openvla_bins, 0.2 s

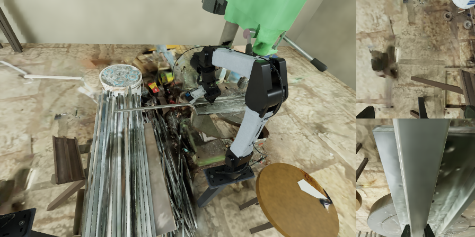R 157 -87 776, 23 56 80, -26 -76 60, 13. L -626 -68 394, -24 24 94, 95 -14 28, 92. Camera 569, 14 -65 -75

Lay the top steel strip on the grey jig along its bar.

130 125 132 128 129 130 0 128 128 128 128 128 128 255
